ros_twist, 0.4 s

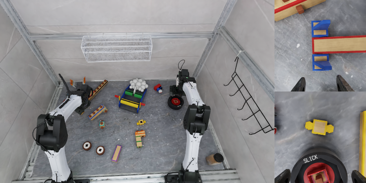R 544 -372 86, 36 -8 -93, -11 -99 4, 87. L 443 314 71, 24 38 -89, 84 -54 0, 45. Camera -67 -30 912, 61 -4 -79, -5 -100 2

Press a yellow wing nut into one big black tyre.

right_twist: {linear: {x: 0.053, y: 0.010, z: -0.040}, angular: {x: 0.00, y: -0.18, z: -0.16}}
right_gripper: {position: 0.088}
left_twist: {linear: {x: 0.000, y: 0.000, z: 0.000}, angular: {x: 0.00, y: 0.00, z: 0.00}}
left_gripper: {position: 0.046}
